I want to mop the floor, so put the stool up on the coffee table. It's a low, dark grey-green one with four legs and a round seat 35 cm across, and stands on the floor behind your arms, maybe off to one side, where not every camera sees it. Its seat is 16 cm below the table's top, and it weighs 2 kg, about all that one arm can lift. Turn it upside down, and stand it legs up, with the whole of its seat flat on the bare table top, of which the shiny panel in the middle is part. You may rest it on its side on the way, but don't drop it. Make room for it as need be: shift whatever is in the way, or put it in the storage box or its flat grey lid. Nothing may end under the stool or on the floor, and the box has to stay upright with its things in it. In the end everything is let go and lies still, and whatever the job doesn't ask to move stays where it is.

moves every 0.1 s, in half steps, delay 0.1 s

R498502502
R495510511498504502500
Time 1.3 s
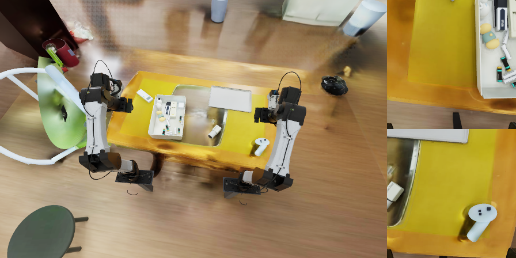C562 R590673361505586551600499492092 L411676376507590544600497491092

R490520519495508507500
R479532534491512509500
R471546547489516511500
R463556554487522511500
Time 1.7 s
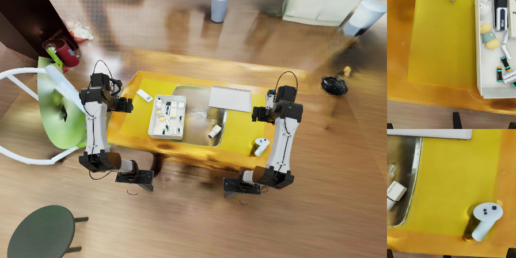C562 R587676364503588547600502490092 L411676376507590544600497491092

R456564557485530512500
R446572558485534512500
R437580555485538510500
R429586550484542506500
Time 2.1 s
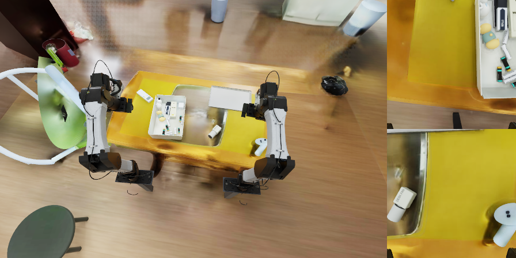C562 R578687373502592539598506481092 L411676376507590544600497491092

R422590544484544504500
R417594537488546499500
R416596527490548497500
R415594517493546495500
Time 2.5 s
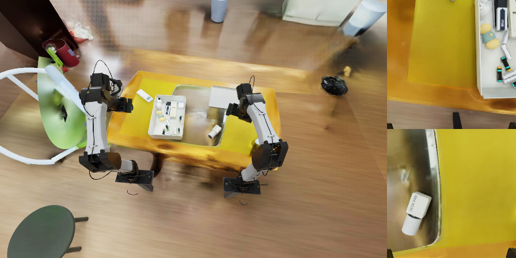C562 R563702379506596529594505466092 L411676376507590544600497491092

R419590510497546492500
R422586504501544490500
R429578497505542489500
R437572492507538489500
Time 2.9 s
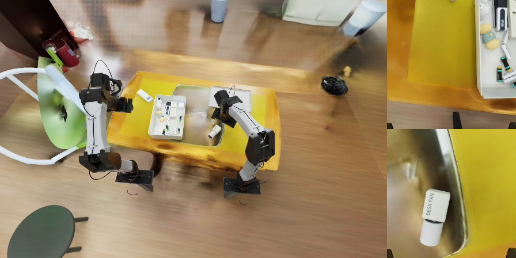C562 R547717380513596523587500451092 L411676376507590544600497491092

R449562491509534489500
R459552492509528491500
R471540495509524493500
R484526498507518493500
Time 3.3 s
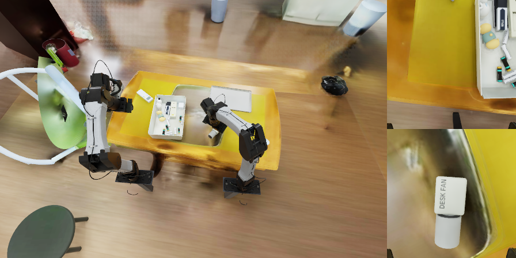C562 R538727377520595523580497440092 L411676376507590544600497491092

R492514503508512495500
R499508506506508495500
R501506506506504495500
R501506506504502496500
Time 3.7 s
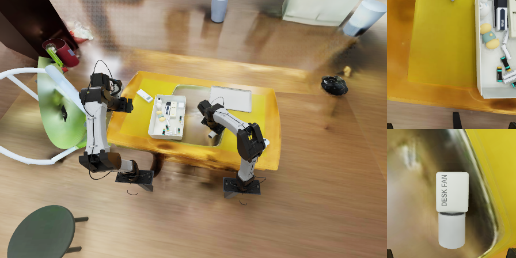C562 R536729376522595523577498436092 L411676376507590544600497491092

R498506504504502496500
R498506504
R498506504
R498506504
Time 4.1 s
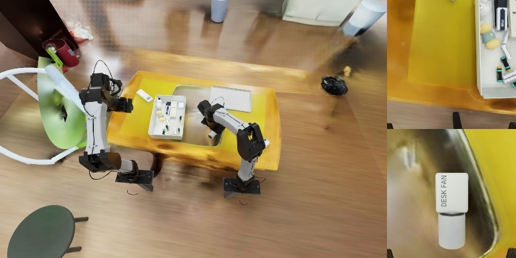C562 R536729376522595523576498435092 L411676376507590544600497491092

R498506504
R498506504
R500504504
R500502502
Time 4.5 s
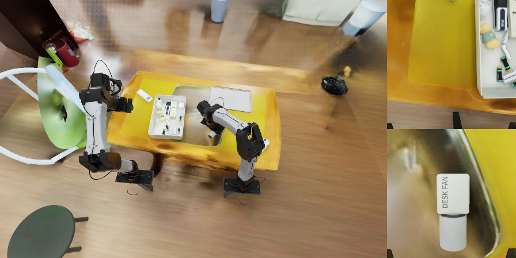C562 R536729377524594524576497435092 L411676376507590544600497491092

hold
hold
hold
R507522507500500500495
R514544515500498500495
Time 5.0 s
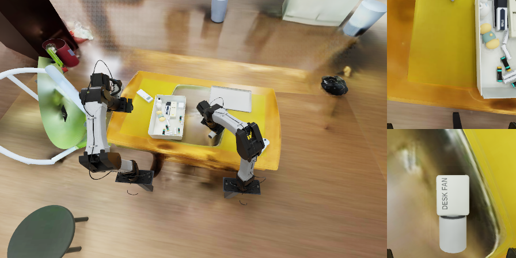C562 R536730377524594525576498435091 L411676376507590544600497491092

R522560516498498498490
R528560513496498496491
R527540509496498498495
R523532510496498498493
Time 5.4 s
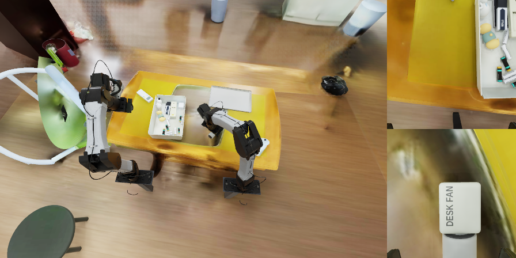C562 R537739380524594526576499435080 L411676376507590544600497491092

R519530510496496498495
R517532510
R517530506
R515518507
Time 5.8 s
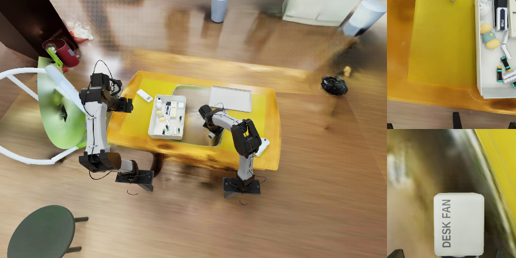C562 R539744381524594526576498435074 L411676376507590544600497491092

R513514505498498500495
R513514507498498500495
R513518505
R515518505
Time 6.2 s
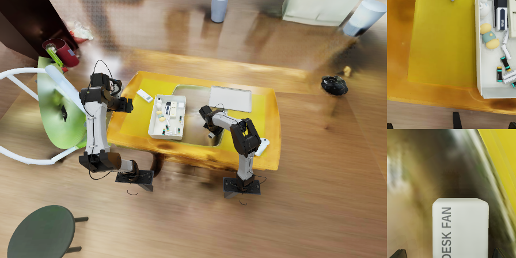C562 R539746382524593526577498436070 L411676376507590544600497491092

R515516505
R513514505
R510510503498500500495
R510506501498500500495
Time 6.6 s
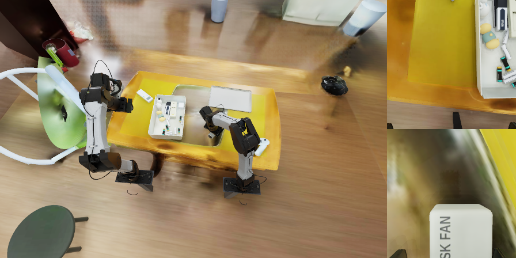C562 R540749382524593526577498436069 L411676376507590544600497491092

R510502501498500500490
R510502503498500502490
R508500503498500502490
R508500503498500500490
